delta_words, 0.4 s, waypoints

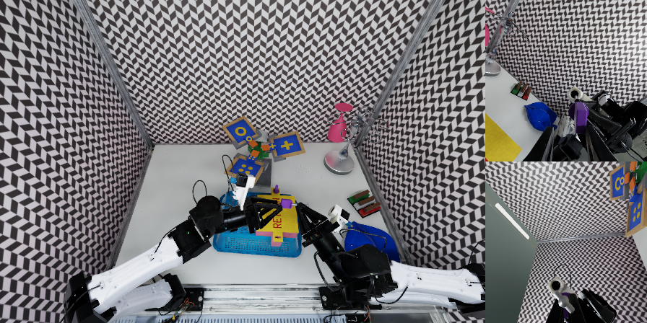R 151 542 274, -49 -17 85, -24 97 6, 6. L 82 543 280, 96 -4 27, 18 -65 -74, 34. Camera 905, -1 78 63, 100 1 0

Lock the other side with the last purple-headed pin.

R left 1 tipaway 0 close 6 L right 12 up 12 away 1 tipaway 1 tipright 2 open 1
